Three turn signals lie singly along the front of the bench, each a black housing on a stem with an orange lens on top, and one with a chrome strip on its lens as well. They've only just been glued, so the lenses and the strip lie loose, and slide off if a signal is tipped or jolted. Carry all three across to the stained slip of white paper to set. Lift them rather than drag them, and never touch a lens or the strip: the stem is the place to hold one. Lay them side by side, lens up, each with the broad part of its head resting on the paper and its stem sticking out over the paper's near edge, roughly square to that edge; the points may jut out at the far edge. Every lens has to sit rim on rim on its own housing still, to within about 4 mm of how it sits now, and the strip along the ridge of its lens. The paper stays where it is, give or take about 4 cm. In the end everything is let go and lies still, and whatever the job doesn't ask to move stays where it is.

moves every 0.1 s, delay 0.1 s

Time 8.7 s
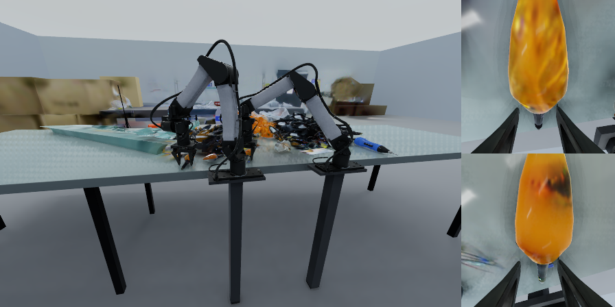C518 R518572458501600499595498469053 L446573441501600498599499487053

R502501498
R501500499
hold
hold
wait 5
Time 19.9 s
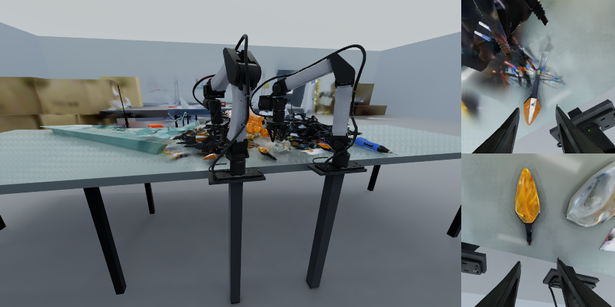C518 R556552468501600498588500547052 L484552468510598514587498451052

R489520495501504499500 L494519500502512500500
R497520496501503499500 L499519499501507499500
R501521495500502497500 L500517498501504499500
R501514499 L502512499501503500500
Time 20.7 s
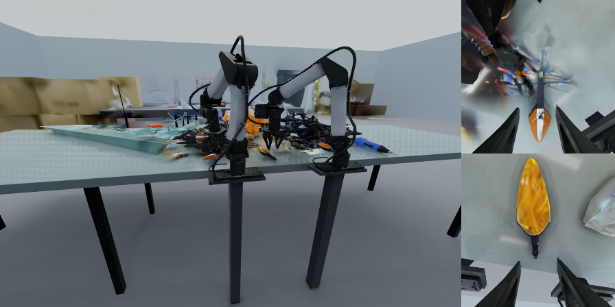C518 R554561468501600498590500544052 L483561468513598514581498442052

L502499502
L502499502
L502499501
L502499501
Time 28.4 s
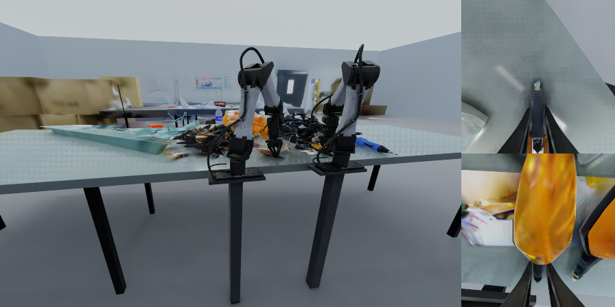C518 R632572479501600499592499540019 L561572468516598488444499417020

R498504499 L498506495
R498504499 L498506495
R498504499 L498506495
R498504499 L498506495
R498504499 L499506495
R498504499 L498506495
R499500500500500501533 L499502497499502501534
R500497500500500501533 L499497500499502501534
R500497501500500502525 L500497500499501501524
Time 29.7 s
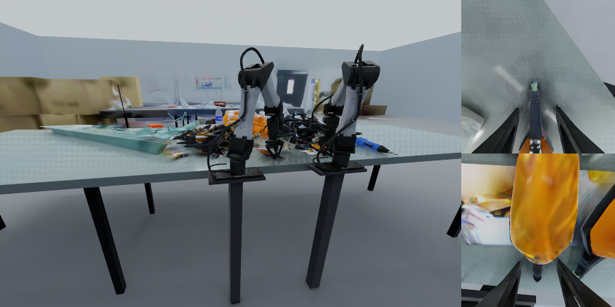C518 R632572478501600498592500540051 L560572467515598486443497418052

R501463517507500500500 L508463511505501497500
R497454516507499500500 L502454510505498497500
R493449515506497500500 L499444513506496496500
R486447514507496500500 L495440513508490495500
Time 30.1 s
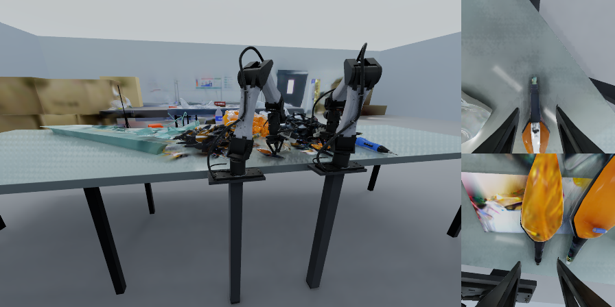C518 R632562478500600497592501540051 L560563467514598484443494418052

R479448514508495500500 L489441514508484495500
R465457511507494501500 L475453507505470498500
R455464509506493501500 L464463503503460500500
R441477506505491502500 L453472503502447500500
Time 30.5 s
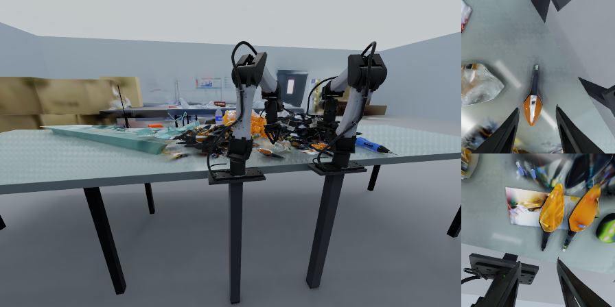C518 R623550479501600499586500551051 L554550469519598492463499407052

R432486505504491502500 L444482501501438501500
R426489499504491503500 L439486500500431502500
R424490495502492503500 L436487498499428503500
R424490491502493503500 L435487499500426503500
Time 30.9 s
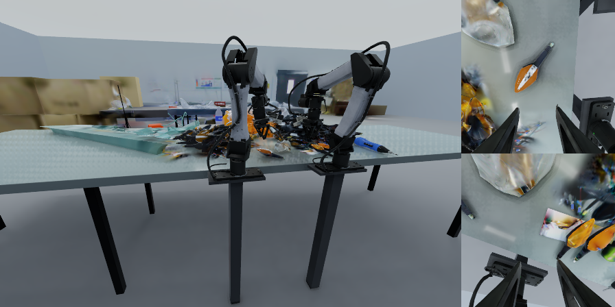C518 R600549478502600499574499567051 L536546470520598504527498404052

R423490490502493504500 L434488498500425503500
R423490486502493504500 L435484501501426502500
R424490484502493504500 L436480504502427501500
R431492483502493505500 L442483503502434501500
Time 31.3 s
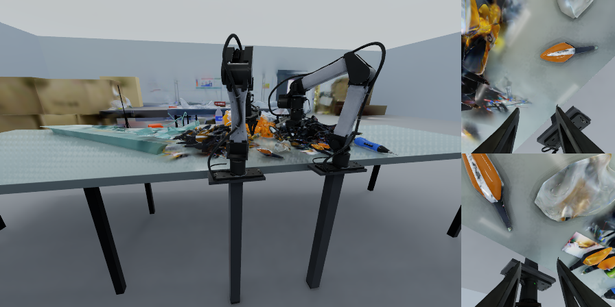C518 R577549473503600499562499579051 L516543471511598514585498448052

R437494483502494505500 L447485502503440502500
R451499486501496504500 L458495500501453503500
R460503489501498504500 L466504498499463503500
R477512491500500502500 L477508498500475503500
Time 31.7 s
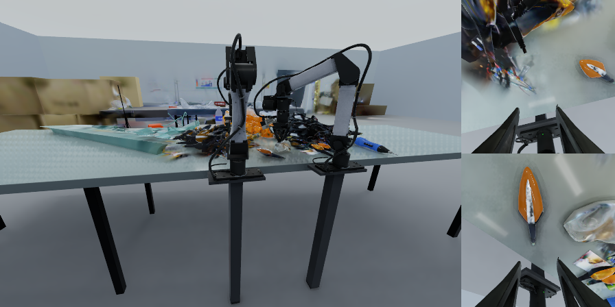C518 R562552469502600500555499584051 L504543472503599515600498496052

R487518492499501501500 L483513498500483503500
R495520492 L488513496499490503500
R499521492 L490512497499493503500
R498513496 L493508497499496504500
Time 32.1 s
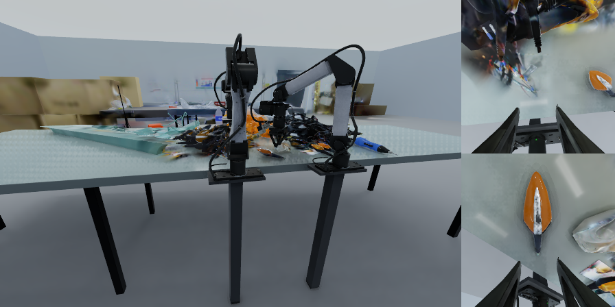C518 R560559468502600500555499584051 L502547472502599516600497507052

R498508499498503500500 L496506498499498504500
R497503499 L496503498500499504500
R496501498 L495501498500499503500
R497499498 L495500498500499503500
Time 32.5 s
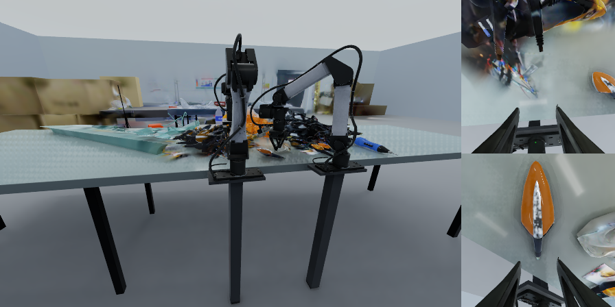C518 R560561468503600500555499584051 L502549472501599515600497508052

R496499498 L495499499500499503500
R496499498 L495499499500499504500
R496499498 L495499499500499504500
R497499498 L495499499500499503500
R496499498 L495499499500499503500
R496499498 L495499499500499503500
R497499498 L495499499500499503500
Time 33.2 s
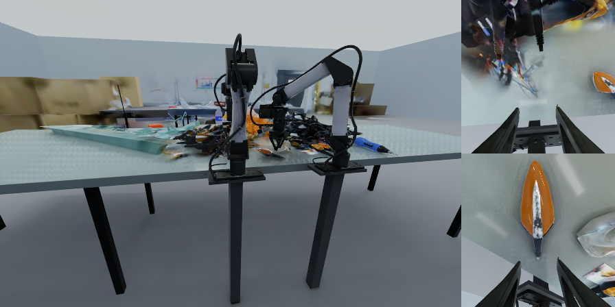C518 R560561468503600500556499583051 L502549472501599515600498508052

R496499498 L496499499500499503500
R496499498 L496499499500499503500
R496499498 L497499499
R497499498 L497499499
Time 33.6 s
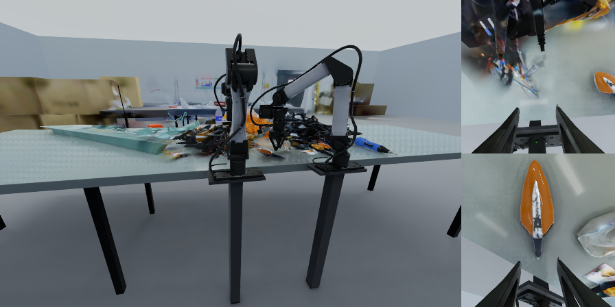C518 R560561468503600500556499583051 L501549471500599515600499509052

R496499498 L498499499
R496499498 L498499499
R496499498 L498499499
R496498498 L498499499
R496498498 L498499499
R497498499 L498499499
R497498499
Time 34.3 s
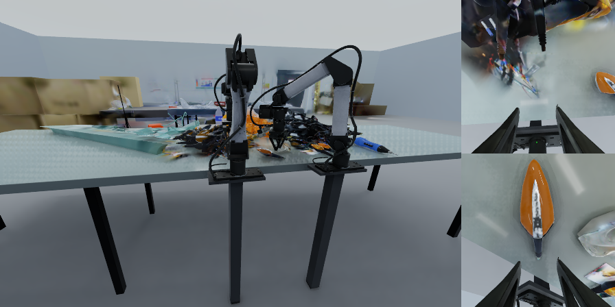C518 R560561468503600499557499582051 L501549471499599515600500509052

R497498499
R497498499
R497498499
R497498499
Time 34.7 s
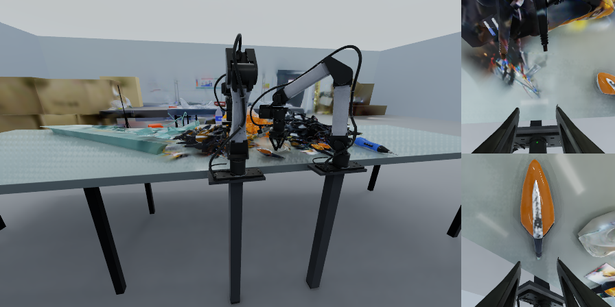C518 R560561468503600499557499582051 L500549471498599514600500509052

R497498500
R497498500
R498498501
R498505501501498501500
R497511502501497501500
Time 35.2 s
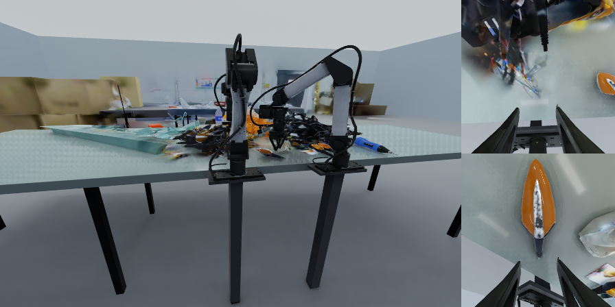C518 R559561468501600499557500582051 L500548471498599515600500510052

R500521500500496500500
R505528498499496498500
R506526497499497497500
R506522497499497497500
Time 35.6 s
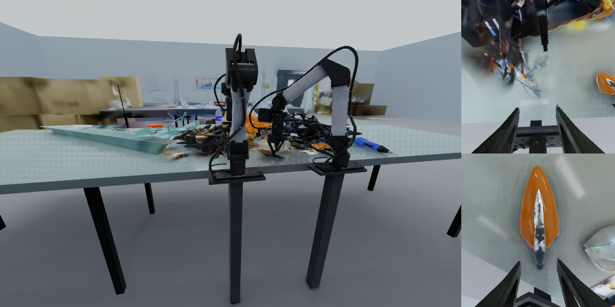C518 R558568469500600500556500583051 L500548471498599515600500510052

R504514498499497498500
R505510498
R504506498
R504504498
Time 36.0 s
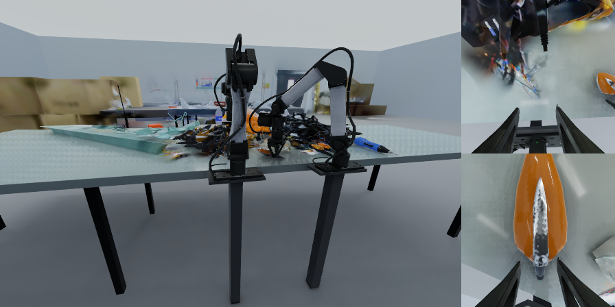C518 R559571469501600500555500583051 L500548471498599515600500509052

R504503498
R503503498
R503503498
R503503498
R503503498
R504503498
R503503499
R502501499
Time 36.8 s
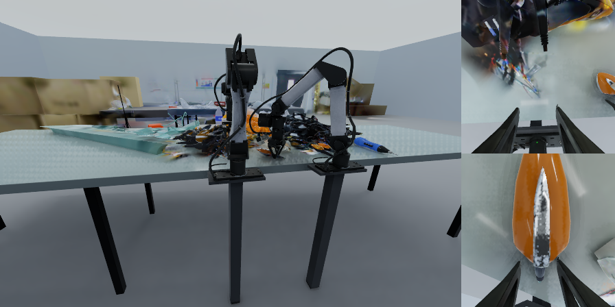C518 R559572468501600499554500584051 L500548471498599515600500509052

hold
hold
R501501500500500500460
R501501500500500500460
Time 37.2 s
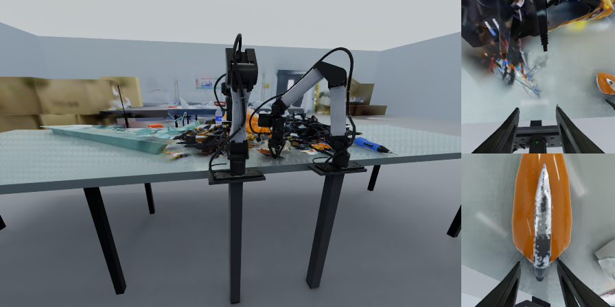C518 R559572468502600499554500584031 L500548471498599515600500509052

R501500500500500500469
R501500500500500500481
R500500500500499500481
R500500499500499500481
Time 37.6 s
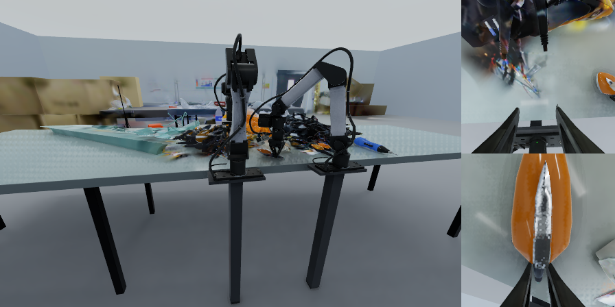C518 R559572468502600499554500584020 L500548471498599515600500509052

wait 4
R496492503501500502490
R492484505502500504490
R492477505502500504490
R491470505503500504490
R490460506504500506490
R490453507504501507490
R498452509504503507490
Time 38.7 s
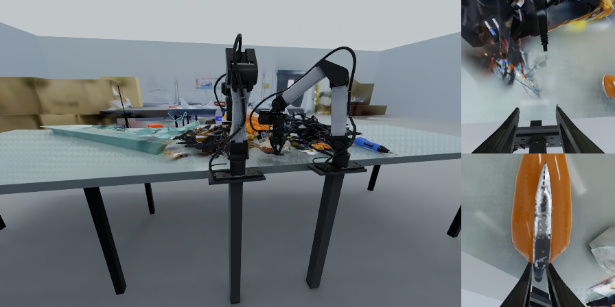C518 R561565467503600498554500584020 L500548471498599515600500509052

R504454510504505507490
R523465510503510504490
R537474510502514503490
R551484511502518502490
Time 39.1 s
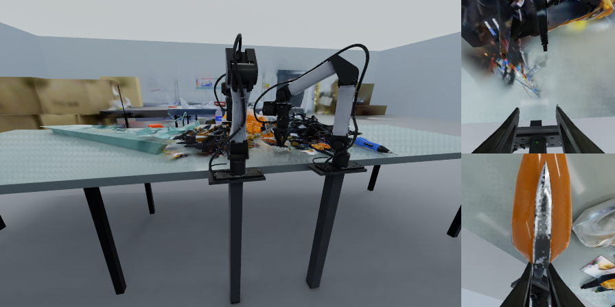C518 R567555469501600499560500580020 L500548471498599515600500509052

R561492510501520501490
R565495511501521501490
R566495511501521501490
R564499512502519501490
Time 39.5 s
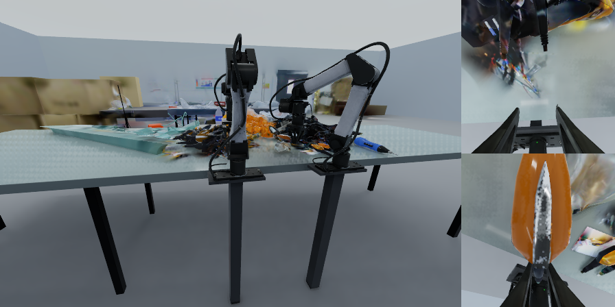C518 R589554472501600499579500562020 L500548471498599515600500509052

R562503513503518501490
R556511511502515501490
R551517510502512500490
R538524506501507500490
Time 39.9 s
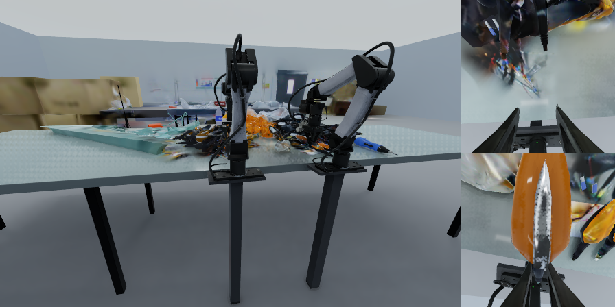C518 R610558475500600499591500541020 L500548471498599515600500509052

R529528502499505500490
R517526500
R510523499
R505516500
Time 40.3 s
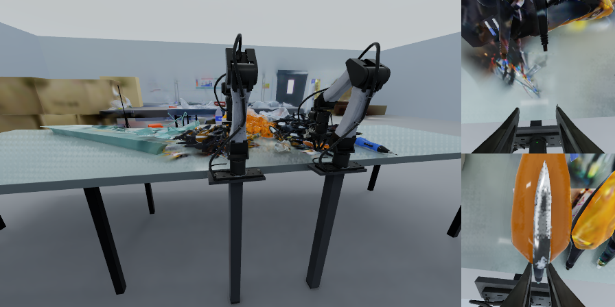C518 R617568475500600499593500537020 L500548471498599515600500509052

R503512499
R502508499
R502507500
R502506499
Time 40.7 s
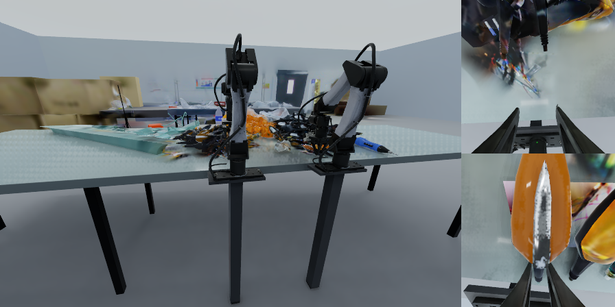C518 R617572475500600498593501538020 L500548471498599515600500509052

R502506498
R502505498
R502505497
R502504497
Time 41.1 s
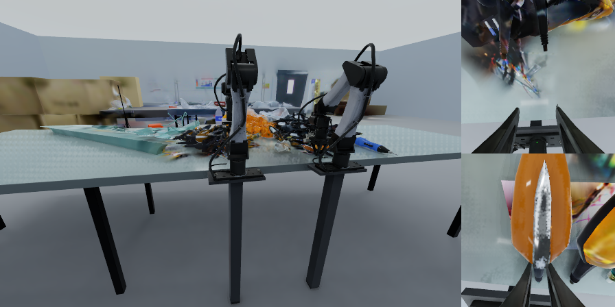C518 R617572475500600499592500538020 L500548471498599515600500509052

R502504497
R502504497
R502504497
R502504497
R502504497
R501501499499502500533
R500497501499502500533
R500497501499502500525
R500496502
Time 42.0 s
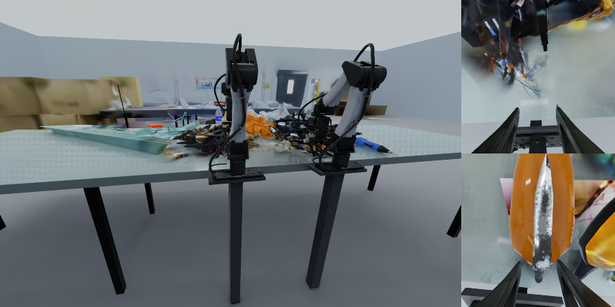C518 R617573475500600498592501538051 L500548471498599515600500509052

R500489508503502500500
R499481514505502500500
R499471514506502500500
R499464515507502500500
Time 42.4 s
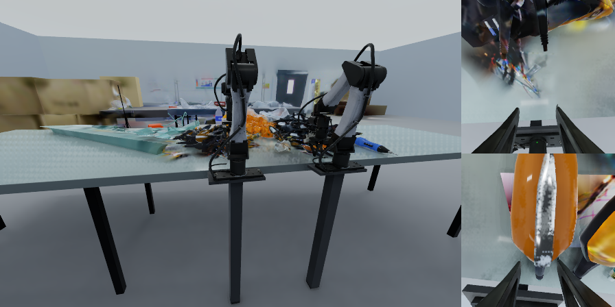C518 R617570475500600497592501538052 L500548471498599515600500509052

R499454512507502500500
R500447511506502500500
R500443512507502500500
R500443512507502500500
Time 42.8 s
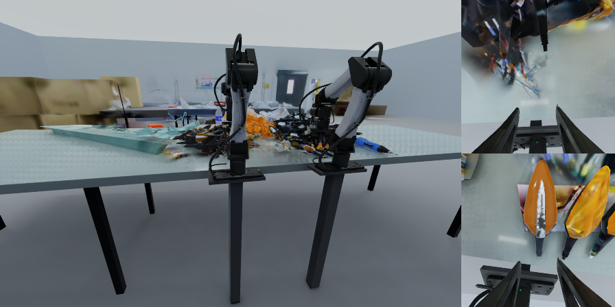C518 R617556475500600497592501538052 L500548471498599515600500509052

R500453510507502500500
R500461510506502500500
R500474507505502500500
R500483507505502500500
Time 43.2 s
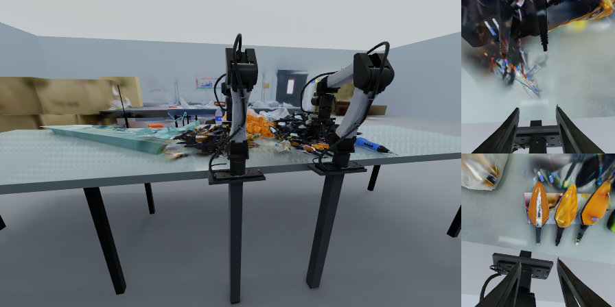C518 R617545476500600499592500538052 L500548471498599515600500509052

R501498503502502500500
R501508501500502500500
R501509499
R500509498
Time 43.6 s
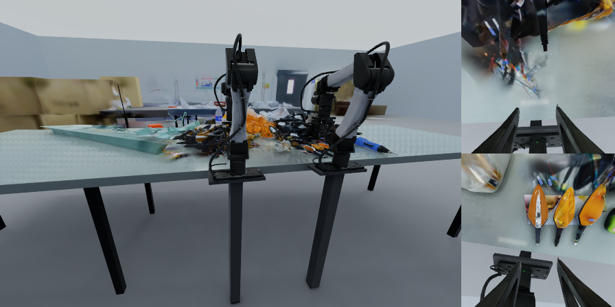C518 R617547476500600499592500538052 L500548471498599515600500509052

R500504499
hold
hold
hold
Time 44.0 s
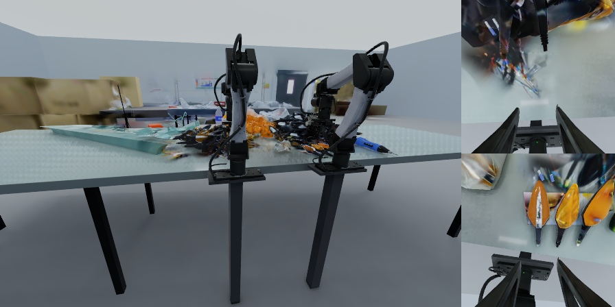C518 R617548476500600498592501538052 L500548471498599515600500509052

hold
hold
hold
hold
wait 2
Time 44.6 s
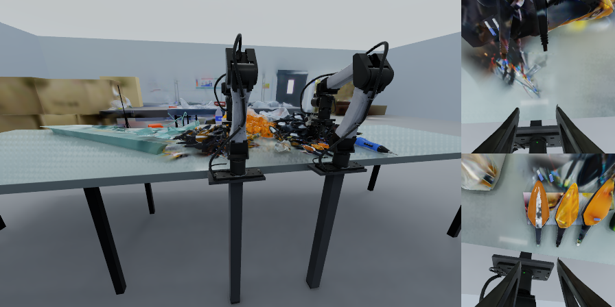C518 R617548476500600498593501537052 L500548471498599515600500509052

hold
hold
hold
hold
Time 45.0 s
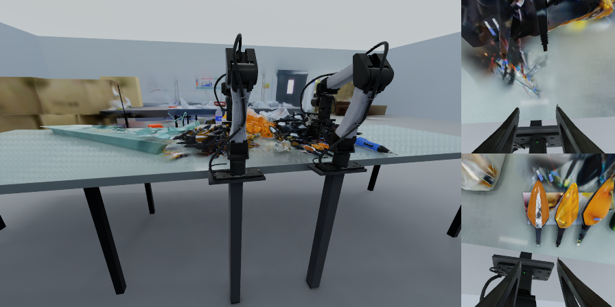C518 R617548476500600498593501537052 L500548471498599515600500509052

hold
hold
hold
hold
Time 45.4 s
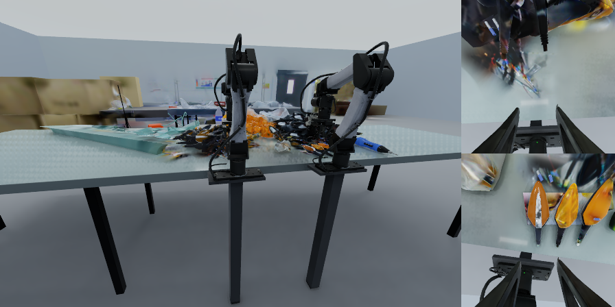C518 R617548476500600499593501537052 L500548471498599515600500509052

done
